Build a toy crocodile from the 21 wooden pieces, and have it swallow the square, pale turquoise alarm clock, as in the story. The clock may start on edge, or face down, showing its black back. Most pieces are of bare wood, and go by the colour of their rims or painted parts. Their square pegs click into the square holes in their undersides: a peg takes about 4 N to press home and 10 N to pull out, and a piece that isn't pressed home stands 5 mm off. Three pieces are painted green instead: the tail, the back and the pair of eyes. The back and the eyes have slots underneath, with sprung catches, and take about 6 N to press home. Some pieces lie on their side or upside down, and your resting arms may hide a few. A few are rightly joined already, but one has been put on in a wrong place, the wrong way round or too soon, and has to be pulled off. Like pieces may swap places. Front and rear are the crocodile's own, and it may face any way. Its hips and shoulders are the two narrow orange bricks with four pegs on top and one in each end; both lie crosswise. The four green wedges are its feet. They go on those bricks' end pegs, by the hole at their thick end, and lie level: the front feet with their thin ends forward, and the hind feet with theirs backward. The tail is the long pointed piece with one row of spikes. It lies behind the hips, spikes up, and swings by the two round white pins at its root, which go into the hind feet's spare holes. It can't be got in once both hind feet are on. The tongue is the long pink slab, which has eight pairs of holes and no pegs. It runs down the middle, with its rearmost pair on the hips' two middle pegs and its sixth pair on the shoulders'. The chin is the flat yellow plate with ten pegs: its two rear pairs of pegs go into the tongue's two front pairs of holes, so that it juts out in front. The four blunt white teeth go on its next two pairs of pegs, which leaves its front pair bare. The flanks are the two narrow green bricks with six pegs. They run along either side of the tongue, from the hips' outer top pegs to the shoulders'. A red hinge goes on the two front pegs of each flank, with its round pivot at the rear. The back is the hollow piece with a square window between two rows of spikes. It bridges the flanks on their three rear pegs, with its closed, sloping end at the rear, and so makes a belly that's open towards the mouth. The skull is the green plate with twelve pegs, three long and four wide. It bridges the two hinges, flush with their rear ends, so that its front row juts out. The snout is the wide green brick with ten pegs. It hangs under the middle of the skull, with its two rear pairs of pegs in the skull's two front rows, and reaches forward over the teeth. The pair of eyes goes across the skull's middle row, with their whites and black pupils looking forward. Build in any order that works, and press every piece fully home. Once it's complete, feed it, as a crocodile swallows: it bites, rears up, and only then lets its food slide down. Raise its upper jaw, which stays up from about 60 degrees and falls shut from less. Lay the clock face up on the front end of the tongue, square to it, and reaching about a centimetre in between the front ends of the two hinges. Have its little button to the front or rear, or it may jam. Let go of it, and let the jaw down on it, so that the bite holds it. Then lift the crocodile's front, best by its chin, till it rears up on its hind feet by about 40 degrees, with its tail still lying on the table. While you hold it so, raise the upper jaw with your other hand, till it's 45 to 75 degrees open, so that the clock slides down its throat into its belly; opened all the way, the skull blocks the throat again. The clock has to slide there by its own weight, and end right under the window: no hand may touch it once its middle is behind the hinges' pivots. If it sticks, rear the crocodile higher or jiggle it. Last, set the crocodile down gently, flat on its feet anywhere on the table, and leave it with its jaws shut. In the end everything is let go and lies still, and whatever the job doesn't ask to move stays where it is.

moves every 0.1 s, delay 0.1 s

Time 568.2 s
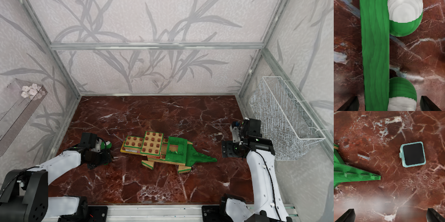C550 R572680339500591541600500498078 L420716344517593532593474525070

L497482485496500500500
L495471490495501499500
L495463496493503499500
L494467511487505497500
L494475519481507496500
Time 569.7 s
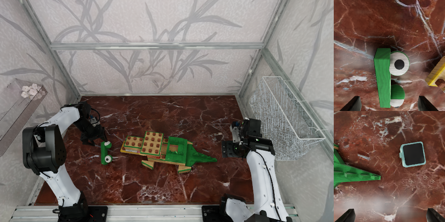C550 R572680339500591541600500498078 L412703363525597493595477524065

L503499502492501495500
L503498502492501495500
L503498501492501495500
L504498501492501495500
L504497497493500496500
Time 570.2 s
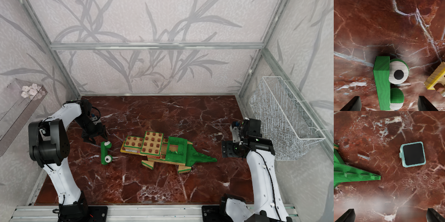C550 R572680339500591541600500498078 L411704366528595487594476523065

L504496495494500497500
L504494493495500497500
L504494494496499497500
L504495495496499498500
L504495495496499498500
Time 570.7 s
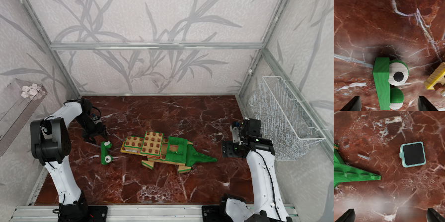C550 R572680339500591541600500498078 L411705366529594484594476524065

L503496496497499498500
L503498497
L502499497
hold
hold
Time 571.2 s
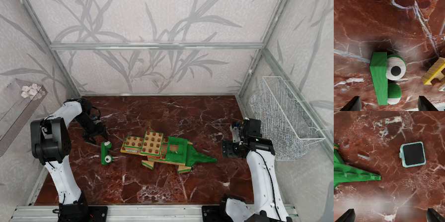C550 R572680339500591541600500498078 L412703365531593481593474525065

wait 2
L501505502
L503509503
L505517504
L507523504501501501500
L506521502
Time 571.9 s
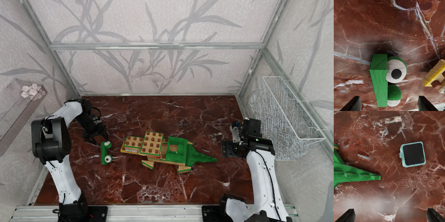C550 R572680339500591541600500498078 L412705366531593481593474525065

L507521500
L507520500
L507520499
L506517499
L506515499
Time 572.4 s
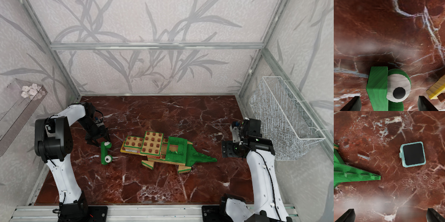C550 R572680339500591541600500498078 L414711365530593481593475525065

L505514500
L505515498
L505514498
L505513497
L505511498
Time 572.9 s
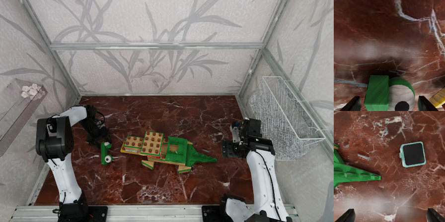C550 R572680339500591541600500498078 L414715366530594482593475525065

L505510498
L505509498
L505508497
L504507496
L504507496
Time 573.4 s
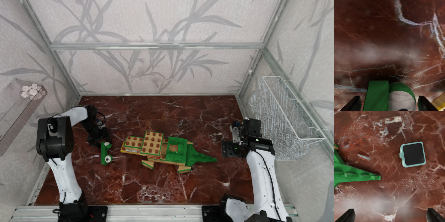C550 R572680339500591541600500498078 L414716366530594482593475525065

L504506497
L504504498500500500460
L502502499500500500460
L500501499500500501460
L500501499500500500460
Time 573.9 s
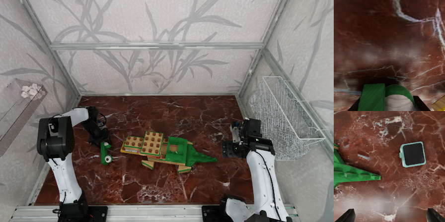C550 R572680339500591541600500498078 L415717365530594482594475525052

L500501499500500500460
hold
R495498501502499500469 L500497498
R489496503503499499469 L501493496499500500490
R472490507508496501483 L501482495498500500490
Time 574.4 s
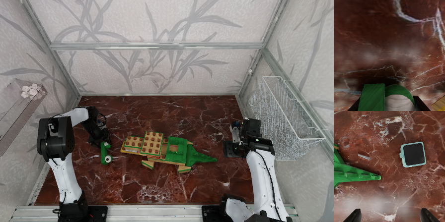C550 R571680339500591542600500500057 L415717365530594482593475525052

R459486511512495502500 L501472493497500500490
R444481514518492506500 L501452491496500500490
R435478516521491510500 L500434493
R431475518523490515500 L499420498
R430472520524489518500 L499414497502500501490
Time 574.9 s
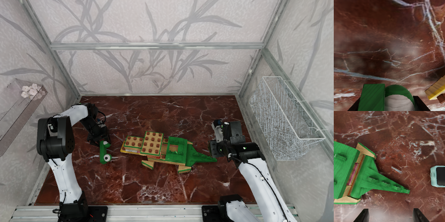C550 R549674342485582555598504520048 L416709364530593478593476526052

R431470520523488522500 L499415494506501500490
R431468520522486524500 L499419490509502500490
R430466519520484525500 L500420489512503500490
R426464518518482526500 L500419492516504499490
R427467516515482525500 L505420497522506497490
